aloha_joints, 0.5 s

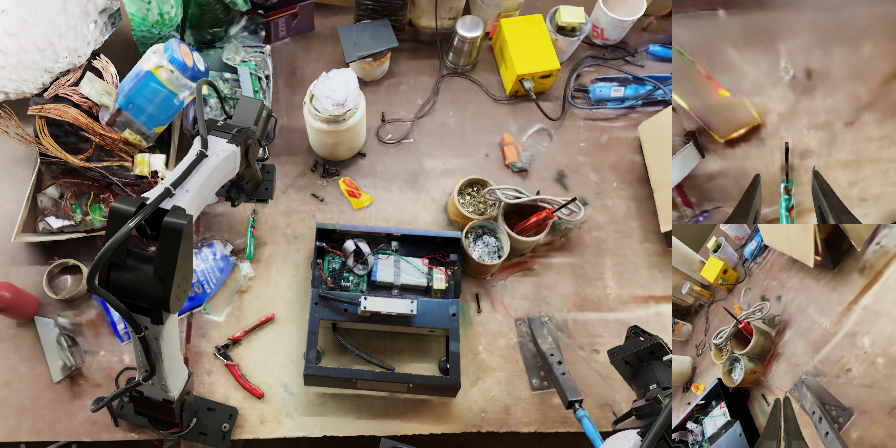R joints -51 70 63 -47 -37 0, 270 -402 234, 77 1 -64, -39 -79 -48, 0. L joints -1 117 85 -54 -1 -13, 401 227 39, 9 2 -100, 22 -98 0, 34. Camera 19 -42 1019, 35 10 -93, 27 -96 0
[-0.015, 2.044, 1.491, -0.934, -0.011, -0.229, 0.37, -0.895, 1.224, 1.106, -0.819, -0.642, -0.008, 0.00]

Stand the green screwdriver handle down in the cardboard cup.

[-0.015, 2.104, 1.468, -0.895, -0.008, -0.229, 0.36, -0.895, 1.224, 1.106, -0.819, -0.642, -0.008, 0.00]
